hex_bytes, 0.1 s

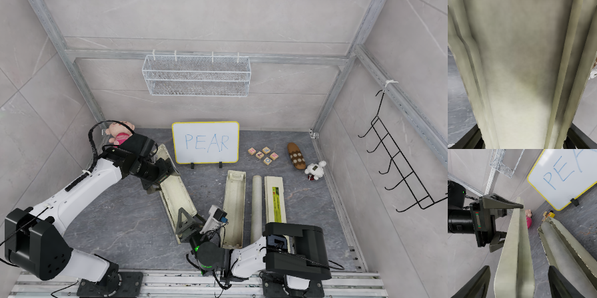R -103 686 298, -45 0 89, 47 85 24, 62. L -181 685 420, 46 86 23, 75 -51 41, 79. Camera 869, 2 77 64, 100 -2 0

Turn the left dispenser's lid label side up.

8008008007F6804800C2B800800800800800800683
